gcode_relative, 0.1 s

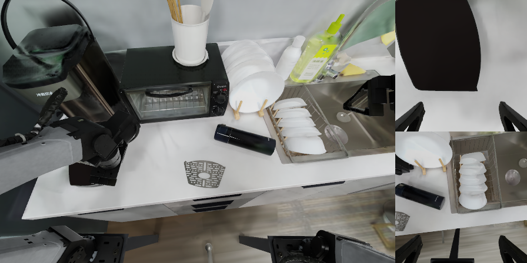R 272 -355 310, 47 0 -88, -1 -100 -1, 93. L 233 277 61, 14 36 -92, 99 -9 11, 92. Camera 54 -5 563, 52 1 -85, 1 -100 -1

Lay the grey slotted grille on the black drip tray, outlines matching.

T2 G91 G1 X-0.5 Y-4.4 Z1.0 A0.3 B0.2 C-4.2 S93.2
